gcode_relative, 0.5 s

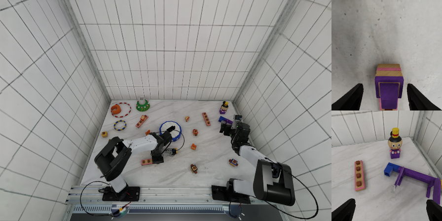R 381 -370 142, 89 -13 -44, -17 -98 -5, 92. L 196 110 35, 1 0 -100, -99 -13 -1, 56. Camera -129 61 893, 65 0 -76, 0 -100 0

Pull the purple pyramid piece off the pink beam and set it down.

T2 G91 G1 X0.3 Y-0.3 Z-5.3 A0.0 B0.0 C0.0 S55.2
